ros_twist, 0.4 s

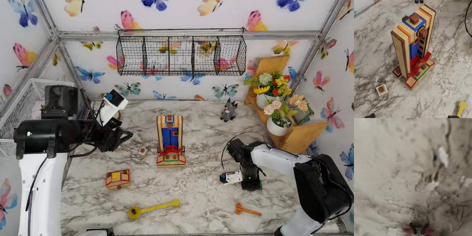R 229 -246 26, -5 -30 -95, 99 -12 -2, 35. L 249 215 387, 54 -55 -64, -71 -70 0, 53. Camera -120 62 867, 65 0 -76, -1 -100 0

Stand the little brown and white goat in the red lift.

right_twist: {linear: {x: -0.002, y: 0.010, z: -0.004}, angular: {x: 0.00, y: 0.01, z: 0.00}}
right_gripper: {position: 0.035}
left_twist: {linear: {x: 0.000, y: 0.000, z: 0.000}, angular: {x: 0.00, y: 0.00, z: 0.00}}
left_gripper: {position: 0.054}
